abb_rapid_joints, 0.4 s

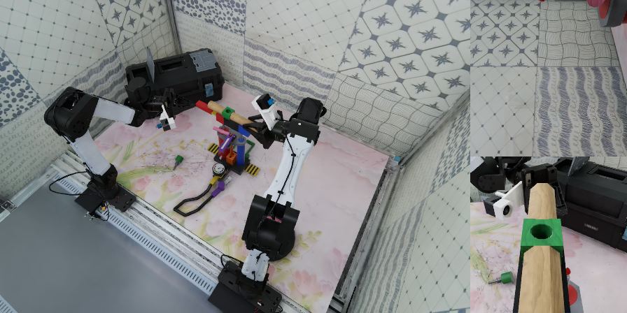R joints 10 97 96 -56 -69 -56, 342 -84 323, 2 95 -30, 100 -2 -1, 24. L joints 5 92 37 54 65 92, 379 185 218, 50 -87 0, 1 0 -100, 0. Camera -131 -339 964, 46 30 -84, 54 -84 0
T_ROB_R: MoveAbsJ [10.0,97.0,95.9,-56.2,-68.9,-55.8], vmax, fine, tool0;
T_ROB_R: g_MoveTo 24.1;
T_ROB_L: MoveAbsJ [4.6,91.6,37.3,54.0,64.8,92.0], vmax, fine, tool0;
T_ROB_L: g_MoveTo 0.0;

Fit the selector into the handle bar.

T_ROB_R: MoveAbsJ [12.4,101.6,98.9,-51.0,-67.0,-52.6], vmax, fine, tool0;
T_ROB_R: g_MoveTo 0.0;
T_ROB_L: MoveAbsJ [4.4,91.5,37.4,53.3,65.4,92.1], vmax, fine, tool0;
